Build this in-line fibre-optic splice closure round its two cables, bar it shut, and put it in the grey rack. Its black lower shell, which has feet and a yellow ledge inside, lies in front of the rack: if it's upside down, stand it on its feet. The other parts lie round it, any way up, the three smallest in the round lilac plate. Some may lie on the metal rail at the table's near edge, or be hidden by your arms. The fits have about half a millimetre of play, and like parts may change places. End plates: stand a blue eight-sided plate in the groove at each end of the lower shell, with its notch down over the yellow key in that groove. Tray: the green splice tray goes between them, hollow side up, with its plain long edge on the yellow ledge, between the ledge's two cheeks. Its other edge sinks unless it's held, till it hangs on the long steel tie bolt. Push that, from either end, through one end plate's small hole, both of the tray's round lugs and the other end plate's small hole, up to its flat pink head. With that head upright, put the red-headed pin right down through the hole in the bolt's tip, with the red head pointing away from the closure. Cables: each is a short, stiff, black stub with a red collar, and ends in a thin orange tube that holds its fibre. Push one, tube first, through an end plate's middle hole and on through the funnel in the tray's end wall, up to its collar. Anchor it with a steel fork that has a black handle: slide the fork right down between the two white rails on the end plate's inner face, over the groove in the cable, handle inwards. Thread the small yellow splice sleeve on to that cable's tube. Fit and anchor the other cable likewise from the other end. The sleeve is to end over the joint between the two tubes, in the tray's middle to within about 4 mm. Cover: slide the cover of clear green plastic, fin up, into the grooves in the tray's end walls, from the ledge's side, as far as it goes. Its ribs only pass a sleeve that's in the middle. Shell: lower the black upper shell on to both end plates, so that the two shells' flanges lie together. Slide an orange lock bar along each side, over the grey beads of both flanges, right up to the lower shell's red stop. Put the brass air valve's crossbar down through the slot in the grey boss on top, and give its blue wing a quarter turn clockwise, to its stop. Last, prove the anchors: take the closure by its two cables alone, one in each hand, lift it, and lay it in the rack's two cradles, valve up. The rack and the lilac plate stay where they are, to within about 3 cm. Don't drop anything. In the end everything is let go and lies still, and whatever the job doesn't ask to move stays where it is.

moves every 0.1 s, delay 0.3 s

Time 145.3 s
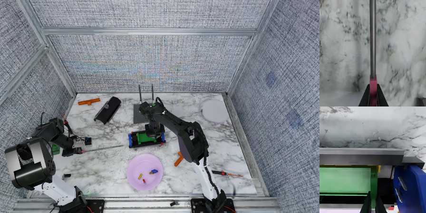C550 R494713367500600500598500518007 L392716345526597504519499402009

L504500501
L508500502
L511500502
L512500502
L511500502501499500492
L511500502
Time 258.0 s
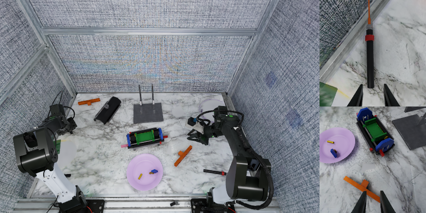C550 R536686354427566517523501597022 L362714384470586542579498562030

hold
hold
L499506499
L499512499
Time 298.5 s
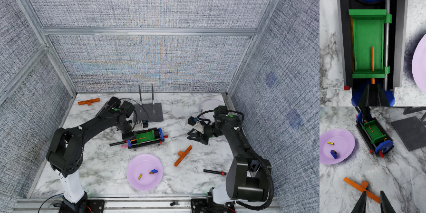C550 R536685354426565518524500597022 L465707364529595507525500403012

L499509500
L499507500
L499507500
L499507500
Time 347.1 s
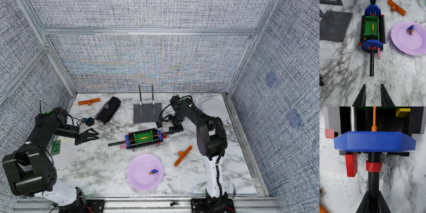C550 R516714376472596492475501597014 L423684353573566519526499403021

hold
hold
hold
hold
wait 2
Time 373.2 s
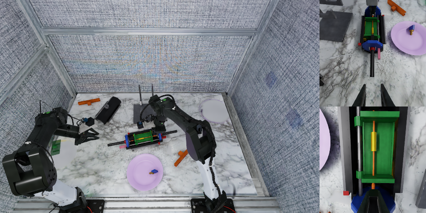C550 R491706370471595494476499597012 L423684353573566519526499403021

R500498501
R500498501
R500498501
R500498501
R500498501
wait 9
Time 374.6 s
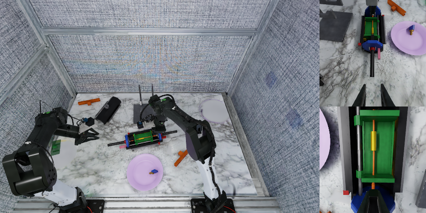C550 R492707370472596493476500597012 L423684353573566519526499403021

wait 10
R500500500500500500500
hold
R500501499
R500502499500500499500
R500502499
R501502499
R501502499
R501502499
R501502499
R501502499
R501502499
R501502499
R501502499
R501502499
R501502499
R501502499
R501502499
R501503499
R500504499
R500504499
R501504499
R501504498
R501504498
R501504498
R501504498
R501504498
R501504498
R501504498
R501504498
R501503498
R500504498
R500503498
R500503498
R500503498
R500503498
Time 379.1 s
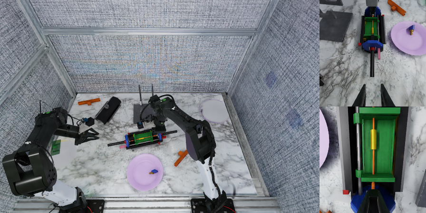C550 R492707370473596494476499597012 L423684353573566519526499403021

R500502498
R500501498
hold
hold
R499501499
R499502499
R499502499
R499501499
hold
R499501499
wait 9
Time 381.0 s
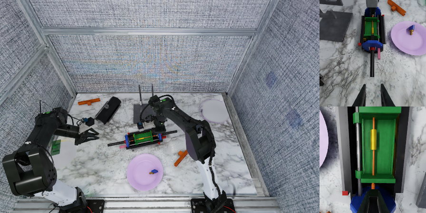C550 R492707370473596494476499597012 L423684353573566519526499403021

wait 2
R500501500
R500503500
R500505500
R500507499499500501500
R501508498
R501508498
R501507498
R500505498
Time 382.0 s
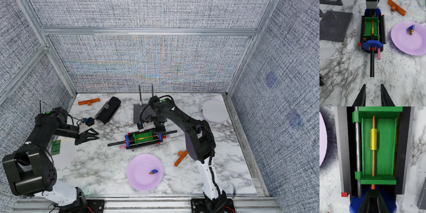C550 R492708370473596494476500597012 L423684353573566519526499403021

R500504499
R500503498
R501503498
R501503498
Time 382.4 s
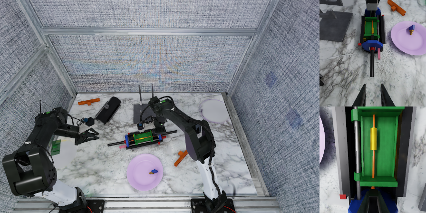C550 R492710370473596494476499597012 L423684353573566519526499403021

R501503498
R501503498
R501503498
R501502498
R500502498
R501502498
R501502498
R501502498499500500515
R501502498498500500515
R501501498499500500509
R501501498
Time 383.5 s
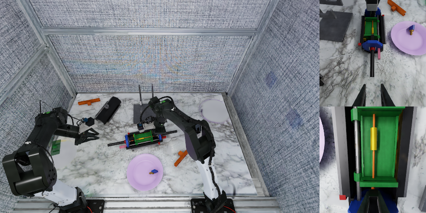C550 R492710370473596494476499597015 L423684353573566519526499403021

R501501498
R501501498
R501496498
R501491499
R501487499
R501482499
R501480499
R502480498
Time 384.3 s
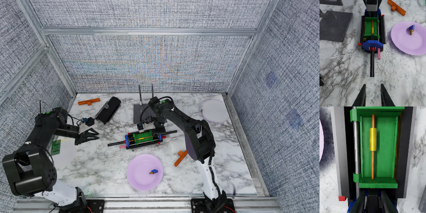C550 R491710370472596494476499597026 L423684353573566519526499403021

R503481497500500499500
R503483496
R504486496
R503484497
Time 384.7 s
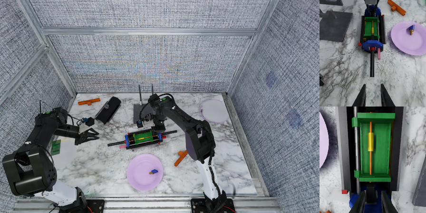C550 R491705371472596495476498597026 L423684353573566519526499403021

R502486499
R502489499
R502491498
R502493498
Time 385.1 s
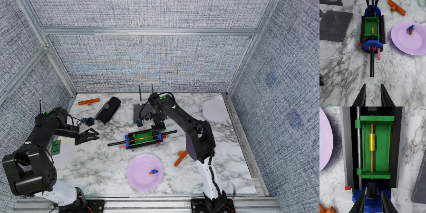C550 R491702371472596494476499597026 L423684353573566519526499403021

R502493499
R502493499
R502493499
R502493499
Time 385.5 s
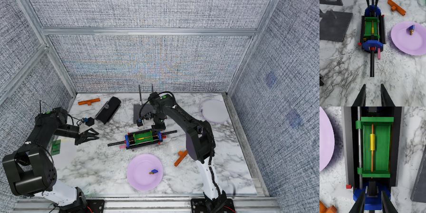C550 R491702371472596494476499597026 L423684353573566519526499403021

R502493499
R502493499
R501493500
R501494500
R501495500
R501497500
R501497500
R501497500
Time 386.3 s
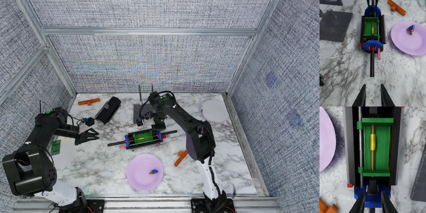C550 R491701370472596494476499597026 L423684353573566519526499403021

R501497501
R501497501
R501497501
R501497501
R501497501
R501497501
R501497501
R506489498500501501500
R511481496500502502500
R522468492498504507500
R531455487498507511500
R546450481496511521500 L510503503497503502500
R553452474494513528500 L519506505495507504500
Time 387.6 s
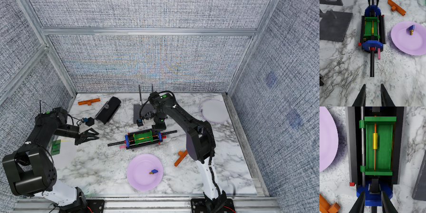C550 R493700370473596493476501597026 L423684353573566519526499403021

R553466471495514533500 L534509509489510512500
R547476475498515537500 L544512512484512519500
R538489479502514534500 L550513515481508529500
R532494484505513531500 L551516514480504537500
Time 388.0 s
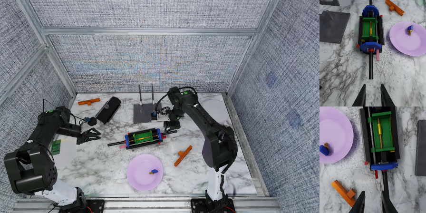C550 R510686364457590495491501600026 L426685354573567514521497402021

R523497490507510523500 L550519514485496544500
R518499493508508517500 L547521513490490549500
R511499496507506511500 L541524513499484547500
R509501497506504508500 L537525516506481543500
